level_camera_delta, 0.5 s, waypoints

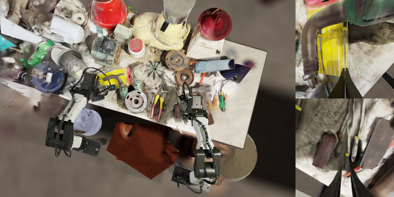R 218 1429 113, -6 99 11, 87 0 49, 21. L -250 1417 244, 28 93 22, 21 17 -96, 1. Camera 1449, 0 99 14, 100 0 0

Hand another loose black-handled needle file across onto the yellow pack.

R499512507497500500479 L514510516502491508499
